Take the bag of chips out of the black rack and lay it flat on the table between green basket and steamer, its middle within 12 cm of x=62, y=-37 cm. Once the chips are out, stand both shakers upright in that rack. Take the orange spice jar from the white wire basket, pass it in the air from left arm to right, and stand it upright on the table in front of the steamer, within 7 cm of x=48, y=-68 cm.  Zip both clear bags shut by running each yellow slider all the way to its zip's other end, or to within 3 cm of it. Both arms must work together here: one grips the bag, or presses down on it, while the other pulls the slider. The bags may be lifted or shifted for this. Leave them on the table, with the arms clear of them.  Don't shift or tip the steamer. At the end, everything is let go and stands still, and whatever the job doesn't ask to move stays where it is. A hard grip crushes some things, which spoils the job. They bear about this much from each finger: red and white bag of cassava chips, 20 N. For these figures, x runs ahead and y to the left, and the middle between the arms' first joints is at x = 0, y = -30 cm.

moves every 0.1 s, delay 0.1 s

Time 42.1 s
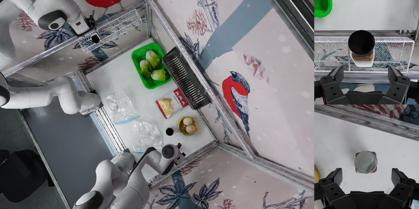C585 R539759184525594477432500427077e446627152 L399684377491598517414501448070e321635282

L502500501
hold
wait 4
R503511497 L501511502497500499500
R507522495 L503523503494500497500
R510534492500500500490 L503534504492500496492
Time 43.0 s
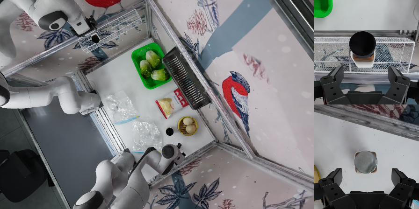C585 R539760183525594477432500427077e448627154 L400685377491598516414501448070e321635283

R513544489500499500490 L503542504491500495492
R514545488499499500490 L504539501492500496493
R514541489 L504533499494501496500
R514530492 L505522498496502496500
R513522495 L505515498496502496500
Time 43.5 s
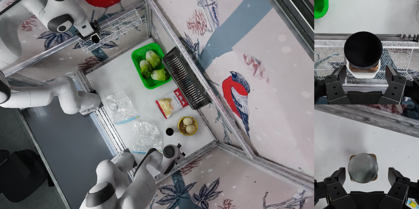C585 R541772181524594477431499427067e455629160 L399698379492599512415499447062e322634284

R511513496 L504509498497501497500
R509508497 L503505499497501497500
R508506497 L503504499497501497500
R507505497 L503503499497501497500
R506505496 L503503499497501497500
